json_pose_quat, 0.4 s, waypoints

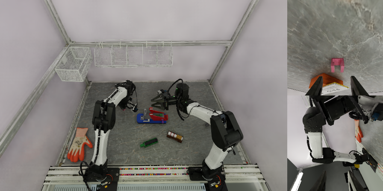R 344 -1 239, -9 99 -7, -24 -9 -97, 37. L 453 212 48, 15 22 -96, -84 54 -1, 45. Camera -118 54 881, 63 0 -78, -1 -100 -1
{"right": {"position": [0.344, -0.001, 0.239], "rotation": [0.672, -0.729, 0.058, 0.117], "gripper": 0.037}, "left": {"position": [0.453, 0.212, 0.048], "rotation": [0.119, -0.474, 0.870, 0.060], "gripper": 0.045}}

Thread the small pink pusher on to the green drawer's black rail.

{"right": {"position": [0.342, -0.001, 0.237], "rotation": [0.670, -0.730, 0.052, 0.119], "gripper": 0.038}, "left": {"position": [0.450, 0.213, 0.049], "rotation": [0.118, -0.479, 0.867, 0.066], "gripper": 0.044}}
